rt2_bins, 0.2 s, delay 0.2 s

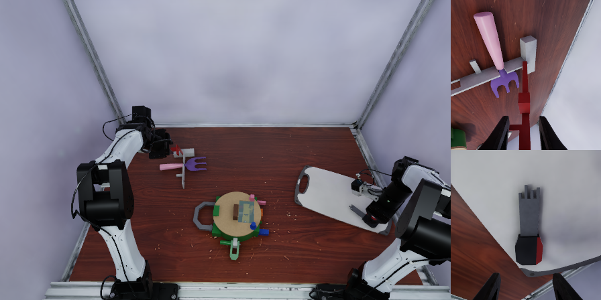R 244 -447 62, 0 -1 -100, 65 -76 0, 51. L 477 279 149, 50 -31 -81, 86 7 50, 34. Camera -155 47 862, 66 2 -75, 1 -100 -2

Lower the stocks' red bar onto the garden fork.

0 128 128 128 128 128 128 118 130 127 126 128 128 128 168
